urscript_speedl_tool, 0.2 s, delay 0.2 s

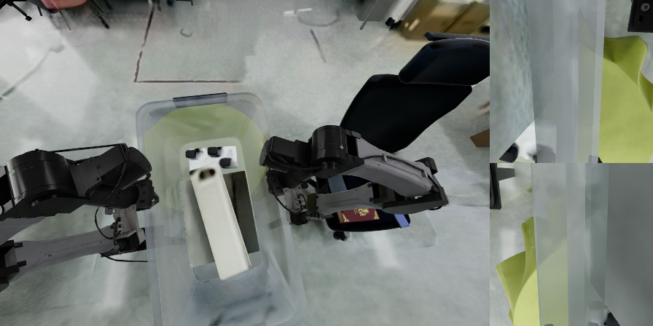R 133 499 148, -17 99 -4, -95 -17 -24, 22. L -217 491 104, 19 98 9, -96 21 -17, 23. Camera 1473, 8 90 42, 100 -8 0

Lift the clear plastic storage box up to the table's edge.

speedl(in_tool([0.006, -0.038, 0.033, 0.13, 0.04, 0.03]), a=5) # right
rq_move(255) # right
speedl(in_tool([0.003, 0.038, 0.028, -0.09, 0.02, -0.04]), a=5) # left
rq_move(255) # left
